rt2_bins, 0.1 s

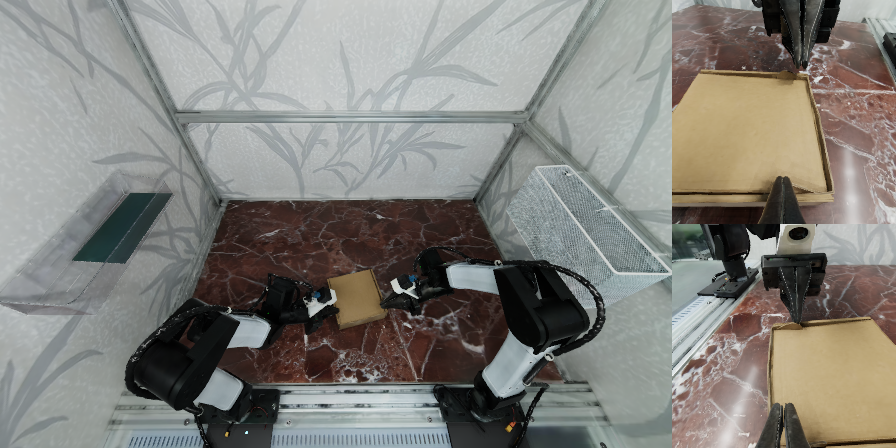R 236 -86 81, -21 92 -32, 98 20 -6, 0. L 224 62 64, 19 -89 -40, -97 -23 4, 0. Camera -49 60 798, 64 0 -77, -1 -100 0

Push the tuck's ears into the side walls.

0 128 128 128 127 128 128 255 128 128 128 128 128 128 255
